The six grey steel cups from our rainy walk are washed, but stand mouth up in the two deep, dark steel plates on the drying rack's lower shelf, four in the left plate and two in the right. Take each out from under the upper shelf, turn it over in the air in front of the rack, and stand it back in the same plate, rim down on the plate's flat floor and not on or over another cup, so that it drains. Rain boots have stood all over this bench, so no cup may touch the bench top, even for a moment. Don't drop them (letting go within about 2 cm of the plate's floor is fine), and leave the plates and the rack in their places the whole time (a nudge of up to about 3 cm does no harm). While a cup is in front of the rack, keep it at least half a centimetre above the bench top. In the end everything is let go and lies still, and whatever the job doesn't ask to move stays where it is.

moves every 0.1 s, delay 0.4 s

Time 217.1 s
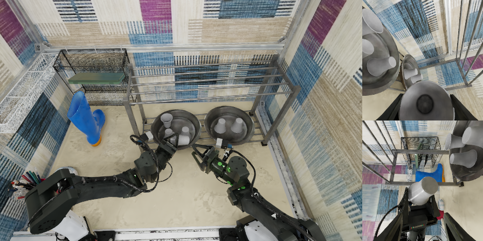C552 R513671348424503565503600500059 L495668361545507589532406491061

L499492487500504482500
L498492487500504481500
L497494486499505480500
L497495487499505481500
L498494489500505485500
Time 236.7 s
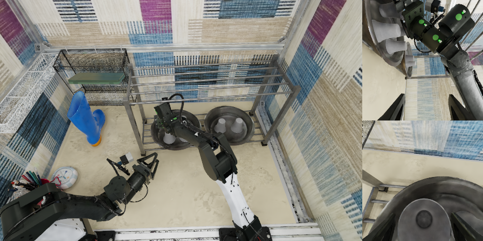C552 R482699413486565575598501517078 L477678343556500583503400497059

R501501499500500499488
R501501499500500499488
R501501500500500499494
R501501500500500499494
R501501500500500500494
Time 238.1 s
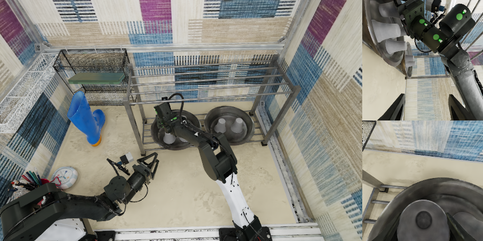C552 R482698414486565575598501518060 L477678343556500583503400497059

R488454477515502518500
R482458471515502522500
R480451469514501525500
R482438469513501528500
R489432468510501530500
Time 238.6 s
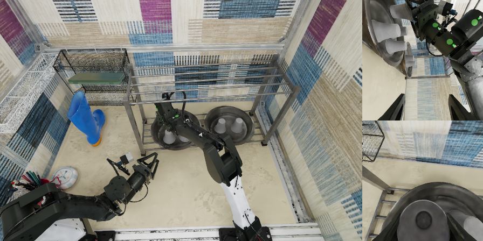C552 R482689410484561577598503518060 L477678343556500583503400497059

R494434464507501531500
R496447473505500525500
R499460470502499524500
R502470465500497523500
R503477467499497520500
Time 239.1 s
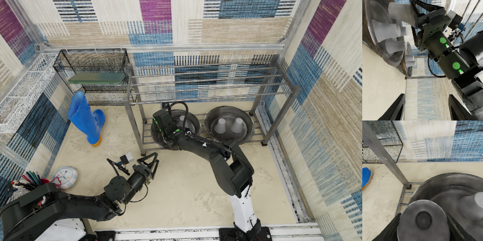C552 R478683397472551581596521519060 L477678343556500583503400497059

R503472465499497523500
R504468464499497527500
R505472465499497525500
R506473466498497528500
R505474467497497531500
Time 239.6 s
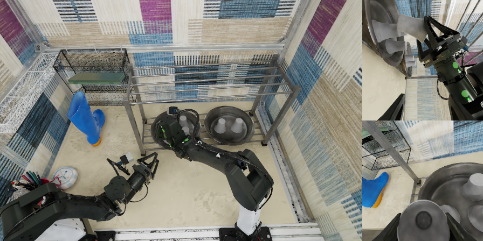C552 R481678385463547580590539518060 L477678343556500583503400497059

R507478467496496533500
R506477471495497535500
R504474478496497536500
R504473482496497537500
R505474486495497537500
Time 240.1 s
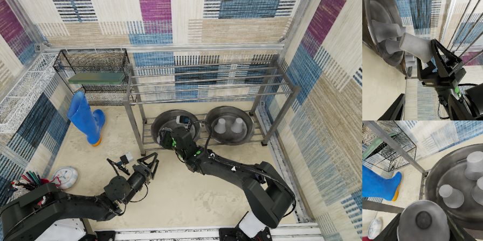C552 R486678372452542577578561516060 L477678343556500583503400497059

R505473486495497536500
R504468485496495537500
R505464483496494537500
R503472487496495531500
R500480490496495525500
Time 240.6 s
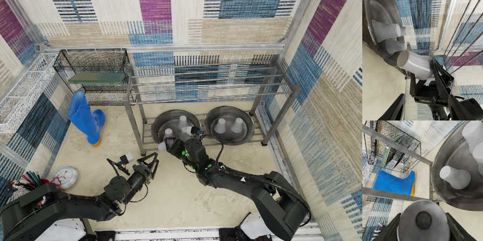C552 R490680364440533573556582508060 L477678343556500583503400497059

R497487492496495519500
R498494494496496515500
R498498496496497511500
R499497496497497509500
R500493495497497512500
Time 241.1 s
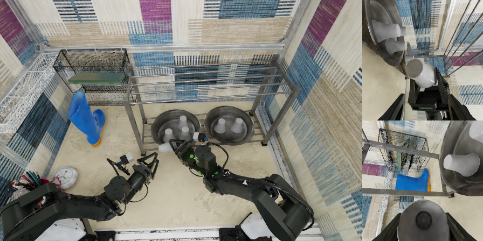C552 R492679359430519569526597499060 L477678343556500583503400497059

R503490492497496515500
R502490492497496515500
R502489492497496515500
R501486492497495516500
R501486493498496514500
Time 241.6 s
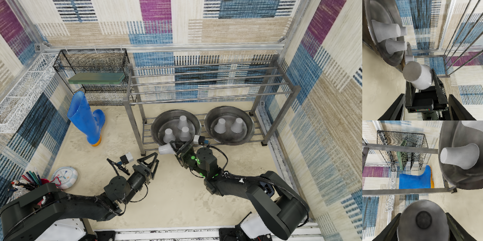C552 R492682358427517567517598493060 L477678343556500583503400497059

R500487494500497510500
R499486496501497508500
R499488496502498506500
R499490496501498505500
R500491497501498504500
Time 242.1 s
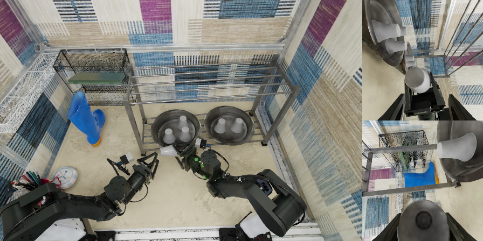C552 R494683356424512564505599486060 L477678343556500583503400497059

R499492497501498503500
R500493498
R500495499
R501496499
R501497500
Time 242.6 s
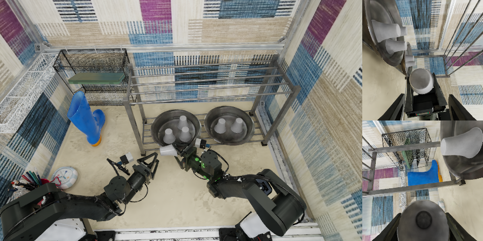C552 R493681356423509563500599486060 L477678343556500583503400497059

R501497500
R501497500
R500498500
hold
hold
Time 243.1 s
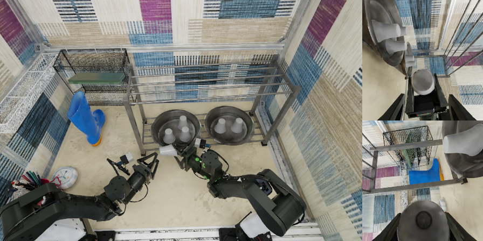C552 R493680355422508562499599487060 L477678343556500583503400497059

hold
L505500507
L510500513
L511499514
L510497512
L508496510
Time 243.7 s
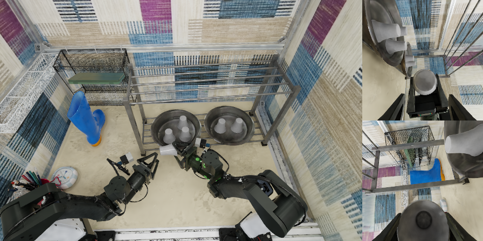C552 R493679355422507562499599488060 L477678343556500583503400497059

L507496510
L507497509501501498500
L505497505
L505498505
L505497505
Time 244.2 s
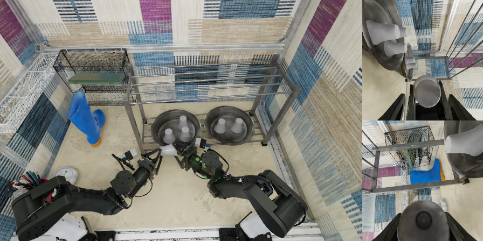C552 R493679355422507562499599488060 L480678349556501583504400498059

L505496507
L504497506
L503498503
L502498501
L501498500
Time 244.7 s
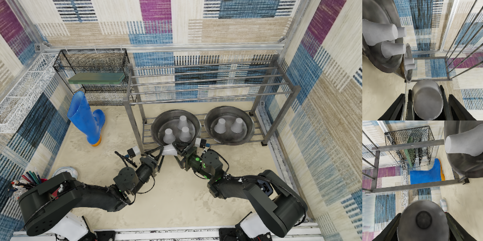C552 R493679355422507562499599488060 L482678352556500583504400498059

L501498500
L501498500
L501498500
hold
hold
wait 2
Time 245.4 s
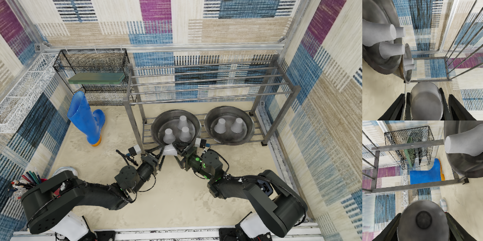C552 R493679355422507562499599487060 L483678353556500583503400497059

L500500500500501500494
L500500500500501500494
L500500500500500500488
L500500500500500500488
L499500500500500500488
L500500500500500500488
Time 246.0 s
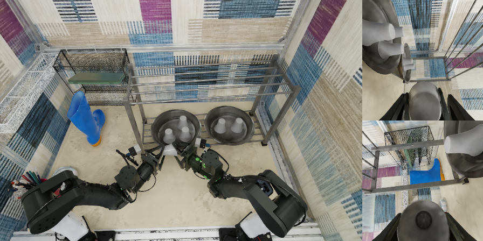C552 R493679355422507562499599487060 L483678353557499582502400497055

L500500500500500500488
L500499499501500500488
L500499500501500500494
L500499500501500500494
L500499500501500500494
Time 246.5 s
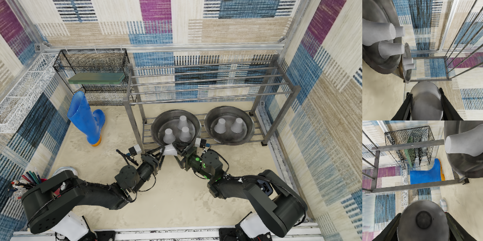C552 R493679355422507562499599488060 L483678353557499582503400497037

L500499499501500500504
hold
hold
R500500500500500500526
R500501500500500500526
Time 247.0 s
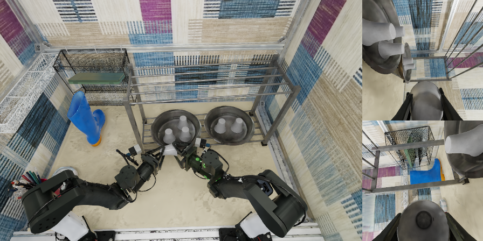C552 R493679355422507562499599488060 L483678353557499582503400497037

R500500500500500500517
hold
L499503500
L499503500
R507489494503500502500 L499503500
R513478488505500504500 L499503500
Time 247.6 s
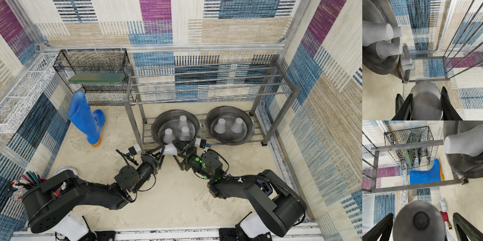C552 R493680356422507562499599487085 L483677353557498582502400496037

R521479482505500503500 L494491499501499502500
R525487478504500502500 L489480499504498504500
R523496479 L489480502505496512500
R519499482501499500500 L491487507504494519500
R509514489497499498500 L496496511502493525500
R502529496493499495500 L499498515501493528500
R499530498492498495500 L499494515501493529500
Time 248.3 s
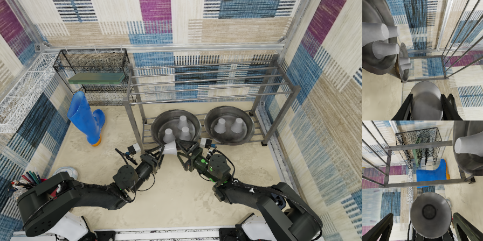C552 R498673352423501563495600493086 L483675352558497582502400494037

R500521498495499496500 L498490514502494529500
R501510496498499498500 L499502515500495530500
R502506496 L501516516497496531500
R502506496 L501521520496497532500
R502506496 L501520524496497533500
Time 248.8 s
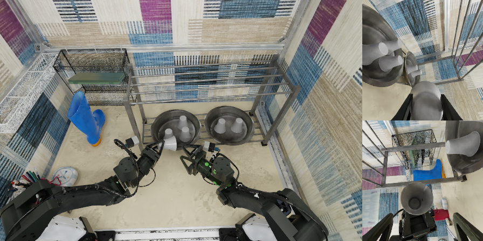C552 R502677350423505564498599489086 L482669356552507585530405489037

R502505496 L498512530498497533500
R501502497 L497504534500497533500
L496502540501497532500
R501498499 L495503543501497531500
R500498500 L494505534500498525500
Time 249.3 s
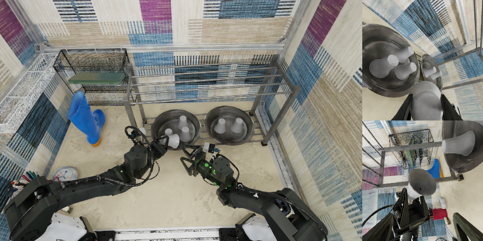C552 R502679349423507563499599488086 L485672363544524586561421490037

L492505534501498523500
L492504536502498521500
L494501540503497519500
L493503542503496518500
L493505543503496517500
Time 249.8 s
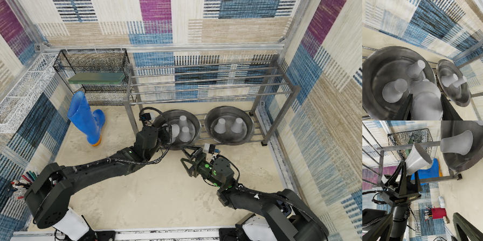C552 R502679348423507563499599488086 L486672378533534588583445490037

L493504533502497514500
L493511532500496514500
L493516531498496515500
L496523532494497517500
L494533528489497519500
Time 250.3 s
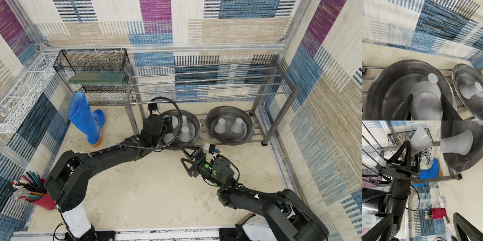C552 R502679348423507563499599488086 L485675394524537590593464490037

L492526516490497515500
L492524510488498514500
L493523507485498514500
L494520510484499513500
L493522507482499512500
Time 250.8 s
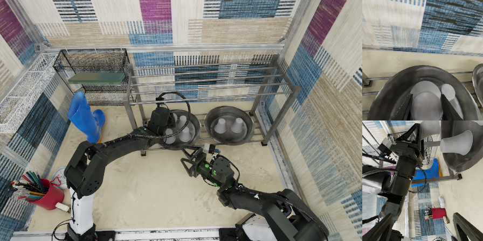C552 R502679348423507563499599488086 L486683406516544589598480492037

L490527502482499511500
L491527499482500510500
L492523496486500508500
L493520495489500506500
L493517495492499504500
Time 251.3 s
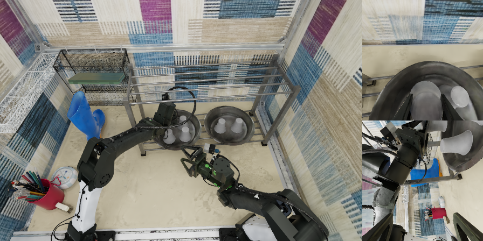C552 R502679348423507563499599488086 L487688410510556582599491494037

L494514498494499503500
L495513500495499502500
L496512501495499502500
L495510502496499502500
L495506502497498501500
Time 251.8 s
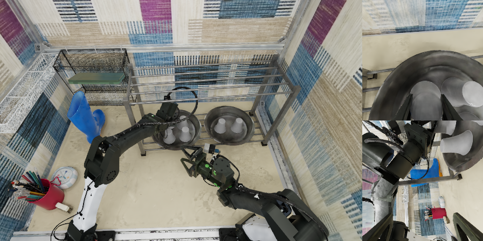C552 R502679348423507563499599488086 L486695410506567574600498494037

L495504501498498501500
L495502501
L496502501
L496502501
L496502501
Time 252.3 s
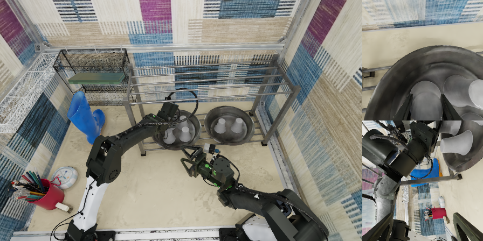C552 R502679348423507563499599488086 L486699410505570571600499493037

L496502501
L497501500
hold
hold
hold
hold
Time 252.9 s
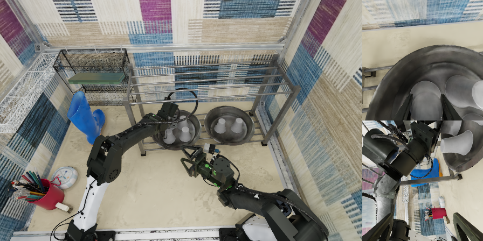C552 R502679348423507563499599488086 L485699410504571571600500494037

L500502500
L500505500
L500505500
L500505500
L501505500500501500530
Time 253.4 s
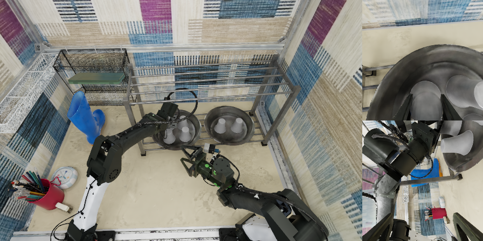C552 R502679348423507563499599488086 L484699410504571570600500495037

L500505500500500500530
L500506499500500501519
L499506498
L499506498
L500504498
L501477499502501499500
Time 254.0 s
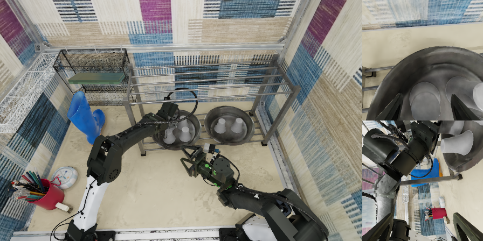C552 R502679348423507563499599488086 L485699411504570571600500495066

L500451498504501497500
L500445496505501497500
L501440493507501496500
L501445486510500496500
L499453481513499496500
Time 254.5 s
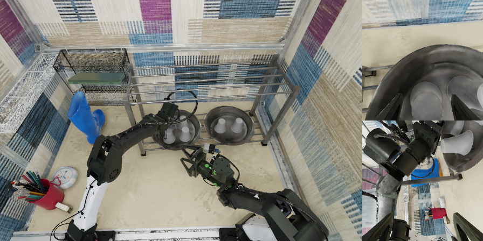C552 R502679348423507563499599488086 L484700410503571571600500495066

L500457471516500496512
L503455469520500496512
L503447469524500494520
L502438472527499493514
L500435474528499492509
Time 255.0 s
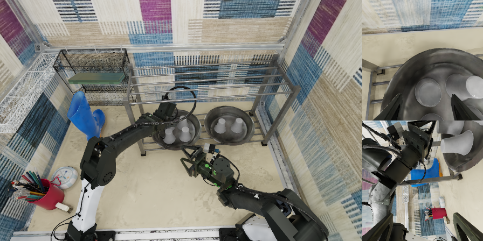C552 R502679348423507563499599488086 L482693406503567574600501496069

L499436475527499492500
L498437476526499492500
L497438476524499492500
L499453486518499494500
L500467495512499496500
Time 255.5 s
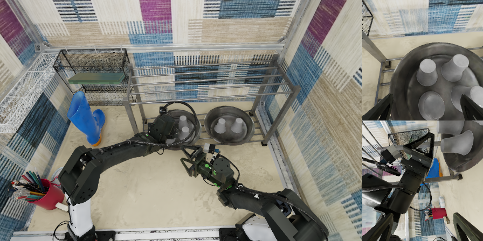C552 R502679348423507563499599488086 L482687391504552585600501495092

L501481502507499498500
L501491501503500500500
L502496500
L502501500500501501500
L503504500
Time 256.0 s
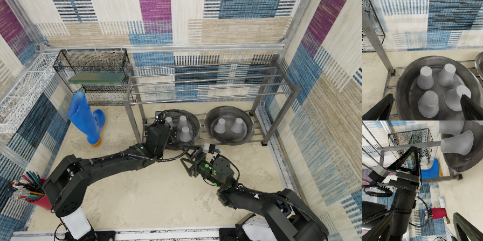C552 R502679348423507563499599488086 L481677384505535594600498495092

L503505500499501502500
L503504500
L502500500
L502497499
L502495499
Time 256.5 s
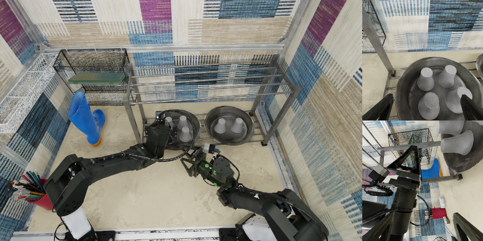C552 R502679348423507563499599488086 L482677385504534594600498496092

L502495499
L502495499
L502495499
L502495499
L502495499
L502495499
L501495500
L501495500
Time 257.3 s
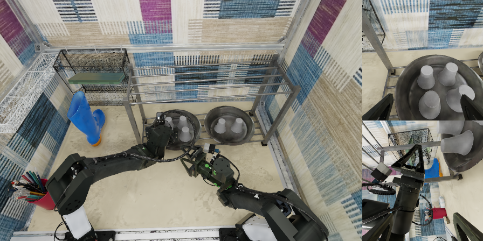C552 R502679348423507563499599488086 L482679385504535594600500496092

L500496500
L500496500
L500496500
L501496500
L500496500
L500496500
L500496500
L500496500
L500496500
L500496500
L500497500
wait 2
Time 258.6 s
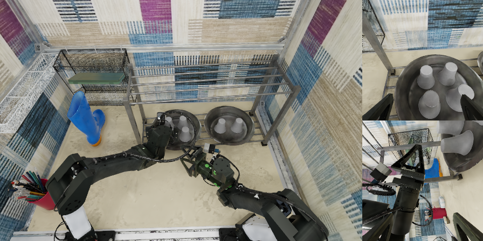C552 R502679348423507563499599488086 L482679385504535594600500495092

hold
hold
hold
hold
hold
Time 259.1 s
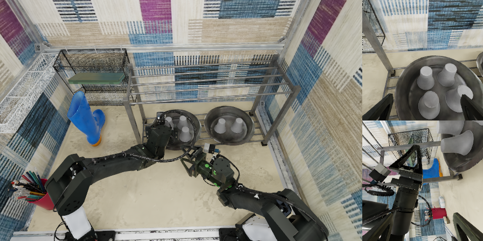C552 R502679348423507563499599488086 L482678385505534594600500495092

done
